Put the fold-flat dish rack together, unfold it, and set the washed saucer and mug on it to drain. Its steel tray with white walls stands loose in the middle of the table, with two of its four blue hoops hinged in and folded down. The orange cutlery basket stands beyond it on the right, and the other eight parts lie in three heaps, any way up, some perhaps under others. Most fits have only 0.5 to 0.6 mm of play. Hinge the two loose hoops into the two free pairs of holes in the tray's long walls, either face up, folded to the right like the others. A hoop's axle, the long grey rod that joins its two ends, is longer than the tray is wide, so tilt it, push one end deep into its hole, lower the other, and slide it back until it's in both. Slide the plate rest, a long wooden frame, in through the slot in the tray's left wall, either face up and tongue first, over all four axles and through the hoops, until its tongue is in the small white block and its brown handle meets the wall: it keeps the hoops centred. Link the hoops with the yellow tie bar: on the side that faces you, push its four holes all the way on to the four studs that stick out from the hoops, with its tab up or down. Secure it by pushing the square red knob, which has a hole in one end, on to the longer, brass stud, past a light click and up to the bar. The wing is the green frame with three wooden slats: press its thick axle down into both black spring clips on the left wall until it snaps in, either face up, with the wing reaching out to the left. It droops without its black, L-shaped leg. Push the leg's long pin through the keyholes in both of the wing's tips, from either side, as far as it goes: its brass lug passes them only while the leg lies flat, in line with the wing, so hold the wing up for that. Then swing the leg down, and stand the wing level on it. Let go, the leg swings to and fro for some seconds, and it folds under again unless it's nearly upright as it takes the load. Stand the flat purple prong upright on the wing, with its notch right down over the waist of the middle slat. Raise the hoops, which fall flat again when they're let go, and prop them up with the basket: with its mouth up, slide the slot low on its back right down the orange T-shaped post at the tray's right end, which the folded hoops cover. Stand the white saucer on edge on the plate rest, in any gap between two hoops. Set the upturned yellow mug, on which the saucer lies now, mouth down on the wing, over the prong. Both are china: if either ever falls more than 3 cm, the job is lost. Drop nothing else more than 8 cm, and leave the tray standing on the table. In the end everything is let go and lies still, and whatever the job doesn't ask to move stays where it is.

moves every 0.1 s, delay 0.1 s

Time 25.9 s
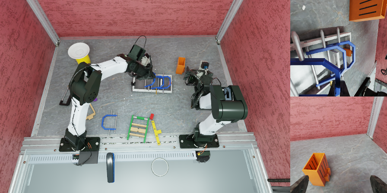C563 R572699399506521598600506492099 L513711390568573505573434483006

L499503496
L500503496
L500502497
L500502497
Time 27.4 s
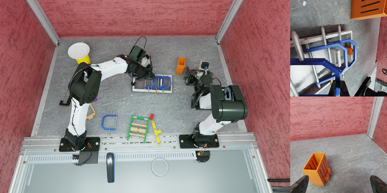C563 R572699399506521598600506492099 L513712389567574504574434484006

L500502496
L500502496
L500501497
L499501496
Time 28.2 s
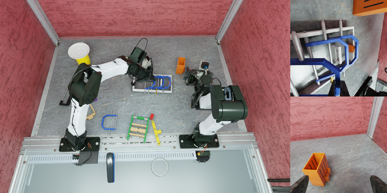C563 R572699399506521598600507492099 L513712387564576504576437485006

L495512497495498514494
L496512498494498514494
L496512499493498514495
L496512499494498514495
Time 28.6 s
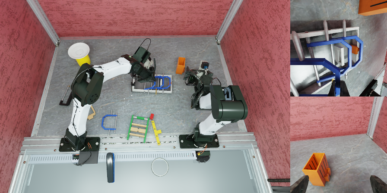C563 R572699399506521598600507492099 L514714386556583504582445486006

L496512499494498513495
L496511499494498513495
L495511498494498513495
L495511498494498513495
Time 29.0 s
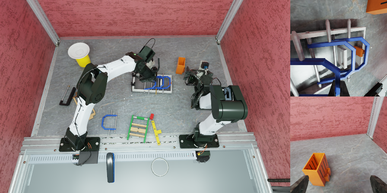C563 R572699399506521598600507492099 L515716387548588502587452487006

L495511498494498513495
L494511498494498513495
L496509499495498510495
L498507500496499507495
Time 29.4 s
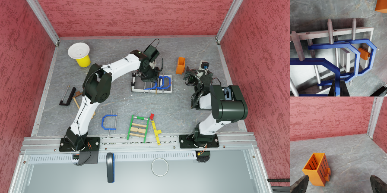C563 R572699399506521598600507492099 L516718387539592500591461489006

L500505502497499505495
L502504503497499504495
L502504503498499503495
L501503503
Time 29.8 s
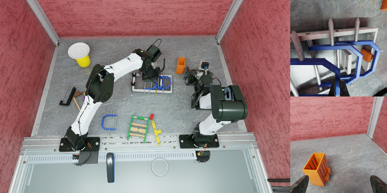C563 R572699399506521598600507492099 L516718387536593498593464490006

L501502503
L501502503
L501502503
L501502502
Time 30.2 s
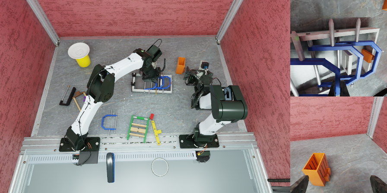C563 R572699399506521598600507492099 L516719387535594497593465490006

L501501502
L501501502
L501501502
L501501502
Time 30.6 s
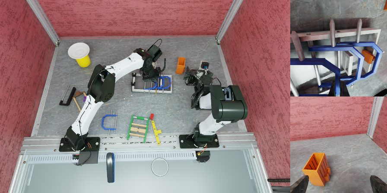C563 R572699399506521598600507492099 L516719387534594497593466491006

hold
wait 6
L499501503500500500509
L498501504
L497501504
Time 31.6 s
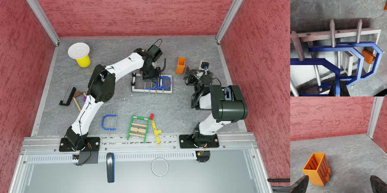C563 R572699399506521598600506492099 L516719387534594497593466491006

L498501504500500501500
L499501504
L499501504
L499501505
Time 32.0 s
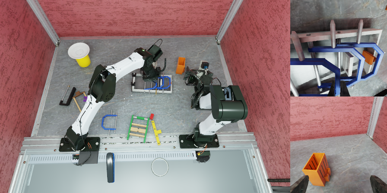C563 R572699399506521598600507492099 L516719387533594496594467491006

L499501505
L499501505
L499500505501500501500
L500500506
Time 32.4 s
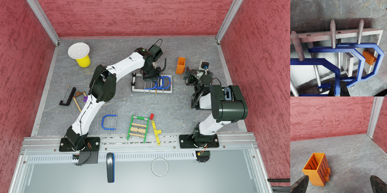C563 R572699399506521598600507492099 L516719387533594496594467491006

L501500507
L501500504
hold
hold
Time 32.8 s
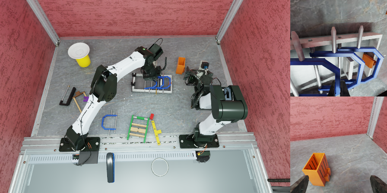C563 R572699399506521598600507492099 L516719389532595496594468492006

hold
hold
L500500500500501499500
L500500501
L501500501
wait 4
L501500501500501499516
L501500500500501499516
L499501499500500501510
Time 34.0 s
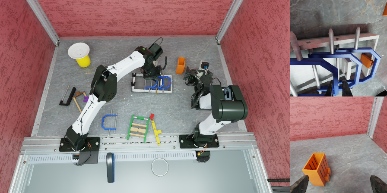C563 R572699399506521598600506492099 L518718390535594498593465490021

L495505497498500503500
L495505497498500503500
L495505497498500503500
L491489496499501502500
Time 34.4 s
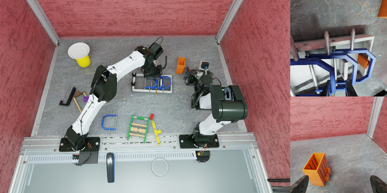C563 R572699399506521598600506492099 L518718390535594498593465490022

L487473495
L478471487501509501500
L471471481503515500500
L465478475505521500500
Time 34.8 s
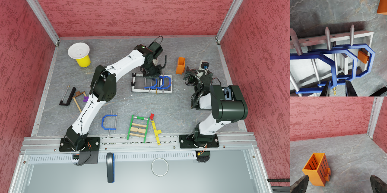C563 R572699399506521598600506492099 L514716387533594494593467484022

L468480475508524498500
L472484477510526496500
L473487478510527495500
L474488479510527495500
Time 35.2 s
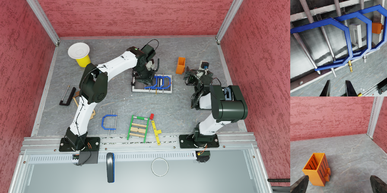C563 R572699399506521598600506492099 L504714378531595490586468461022

L474488480510527495500
L474488479510527495500
L473489477510527495500
L472490477510527495500
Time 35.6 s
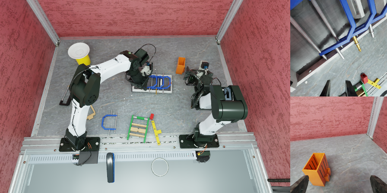C563 R572699399506521598600506492099 L496714370530594488572469439022

L472491476510527495500
L473491477510528495500
L472492476509528495500
L472493476509528496500
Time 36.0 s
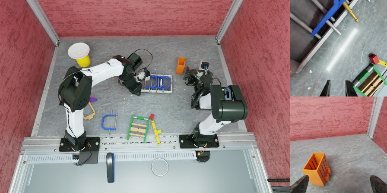C563 R572699399506521598600506492099 L489714364530595487555471422022

L471494475508527496500
L470495473508527497506
L469495472508527497506
L469495472508527497500
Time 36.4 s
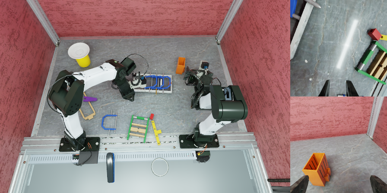C563 R572699399506521598600506492099 L480714355528595485529476407027

L469496473508528497500
L469497473508528498500
L468499473507527498500
L467499472507527499500
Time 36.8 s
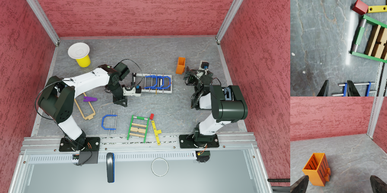C563 R572699399506521598600506492099 L473714347528595484502483401027

L465500472507527499500
L465500470507527500500
L464500469506527500500
L464501468506527501500
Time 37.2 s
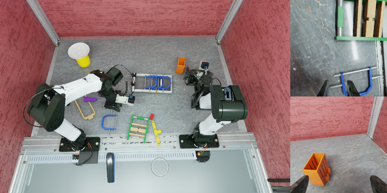C563 R572699399506521598600506492099 L466714340527595485480490403027

L463502468505527501500
L462502467505528501500
L462503467505527502500
L464503468504526502500
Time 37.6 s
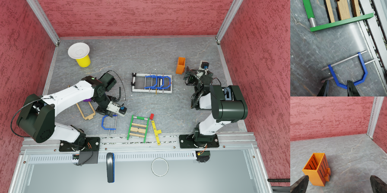C563 R572699399506521598600506492099 L458714333525596486455499411027

L467503469503524502500
L470503473502520503500
L475507476501516503500
L478509480499512503500
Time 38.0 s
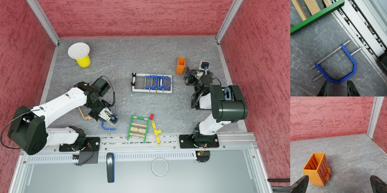C563 R572699399506521598600506492099 L451715326523597488436505423027

L481511482498509503500
L483510484498506503500
L485509485499506503500
L487508487500505502500
